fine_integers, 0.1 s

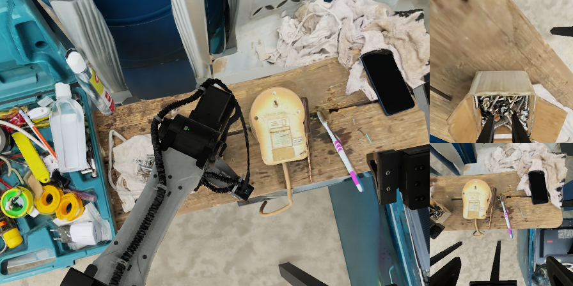R 274 -299 302, 47 -1 -88, -2 -100 -1, 94. L 356 -20 44, 1 0 -100, -69 72 -1, 19. Camera 245 -28 818, 19 -4 -98, -22 -98 0
27353,-29906,30159,-30481,387,-7565,9400,35600,-2014,4415,-11682,29110,-73,1947

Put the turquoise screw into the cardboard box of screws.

27349,-29903,30166,-30480,390,-7568,9400,35801,-2159,4238,-11659,29072,-198,2323
